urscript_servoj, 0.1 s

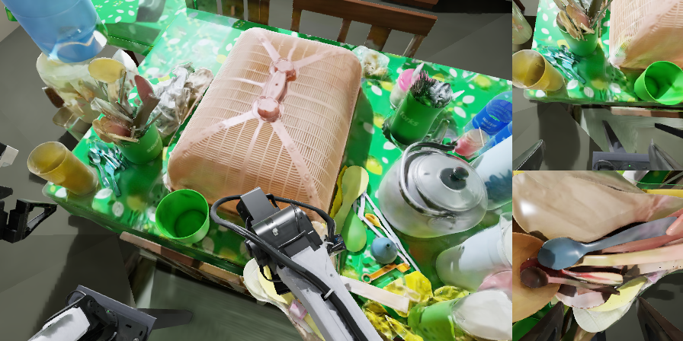R joints 49 116 109 -89 10 105, 259 -51 157, 7 -17 -98, -82 -57 4, 66. L joints 53 66 90 -93 27 49, 178 423 314, 56 -1 -83, 0 -100 1, 92. Camera 153 -18 768, 43 16 -89, 34 -94 0
servoj([0.8635, 2.0250, 1.9085, -1.5484, 0.1710, 1.8365]) # right
rq_move(72) # right
servoj([0.9336, 1.1597, 1.5774, -1.6201, 0.4795, 0.8494]) # left
rq_move(0) # left

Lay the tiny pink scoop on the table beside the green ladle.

servoj([0.8680, 2.0302, 1.9238, -1.5491, 0.1764, 1.8437]) # right
rq_move(73) # right
